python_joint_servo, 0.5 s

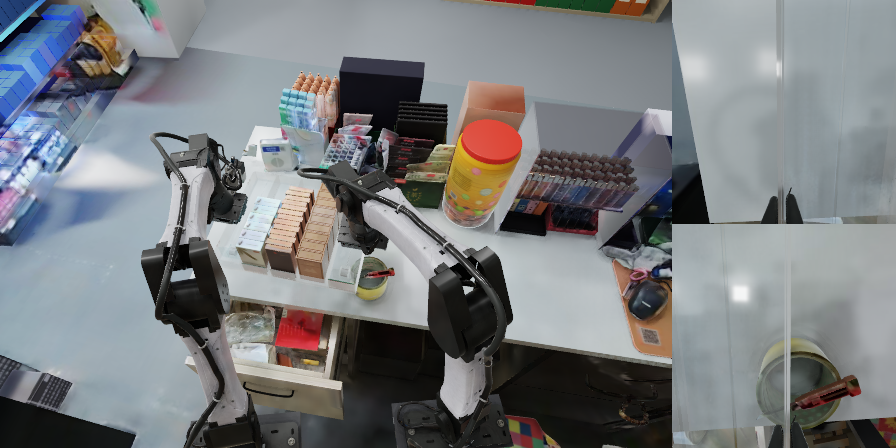R joints 26 106 94 -69 11 42, 359 -65 147, 22 -10 -97, -30 -95 3, 3. L joints 6 123 116 -71 6 22, 464 236 136, 21 -8 -97, -29 -96 2, 3. Camera -95 12 889, 57 -2 -82, -7 -100 -3
right.servo_j([0.446, 1.857, 1.632, -1.196, 0.189, 0.736])
right.gripper.move(0.003)
left.servo_j([0.101, 2.155, 2.020, -1.242, 0.113, 0.389])
left.gripper.move(0.003)

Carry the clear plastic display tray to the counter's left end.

right.servo_j([0.573, 2.142, 1.885, -1.129, 0.251, 0.801])
right.gripper.move(0.000)
left.servo_j([0.275, 2.315, 2.159, -1.167, 0.172, 0.507])
left.gripper.move(0.000)
